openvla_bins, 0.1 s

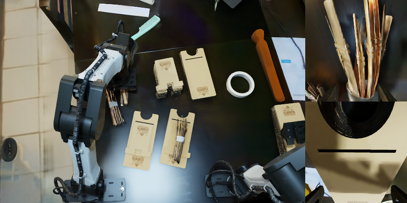R 475 99 861, 0 13 99, -99 12 -2, 93. L -108 -51 972, 0 34 94, 100 -5 2, 50. Camera 918, 0 -33 -94

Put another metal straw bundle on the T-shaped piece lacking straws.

128 128 128 128 127 128 255 128 129 128 128 128 128 134
